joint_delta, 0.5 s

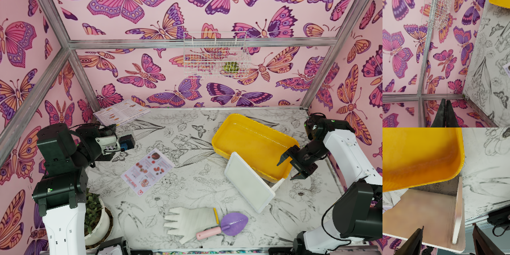R joints -7 90 78 -83 -20 42, 258 -283 173, -5 35 -94, -78 -60 -18, 59. L joints 15 53 73 -41 31 83, 287 291 407, 90 -30 -31, -38 -21 -90, 0. Camera -113 71 911, 62 -1 -79, -2 -100 0

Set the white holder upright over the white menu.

R588480565459556386501 L500500500500500500499
